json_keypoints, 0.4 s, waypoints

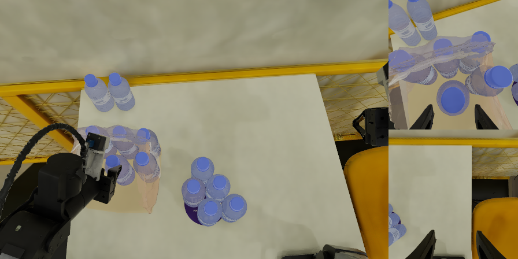R 273 -353 307, 46 0 -89, 0 -100 0, 51. L 266 204 167, 64 -26 -72, -38 -93 -1, 51. Camera 68 14 821, 39 -3 -92, -7 -100 0
{"right": {"points": [217.5, -352.9, 413.1, 273.0, -317.6, 306.6, 273.0, -388.7, 306.8]}, "left": {"points": [188.3, 235.1, 253.3, 252.2, 171.1, 166.7, 279.0, 237.1, 167.1]}}

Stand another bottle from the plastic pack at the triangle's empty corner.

{"right": {"points": [217.4, -352.9, 413.0, 272.9, -317.5, 306.5, 272.8, -389.3, 306.8]}, "left": {"points": [204.5, 228.8, 233.3, 269.2, 164.2, 147.6, 296.3, 230.7, 148.0]}}
